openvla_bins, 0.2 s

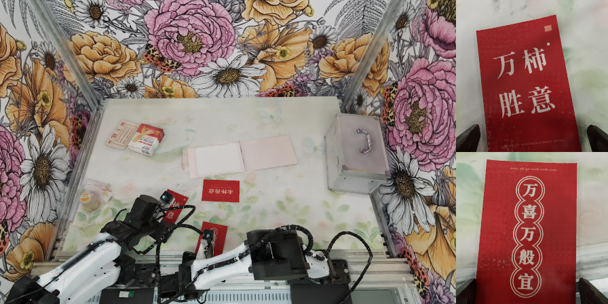R -67 352 906, 8 4 100, 99 15 -8, 95. L -231 235 966, 21 6 98, 84 50 -21, 94. Camera 966, 0 -54 -84

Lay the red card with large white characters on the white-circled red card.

128 128 128 128 129 128 255 127 129 128 126 127 129 255
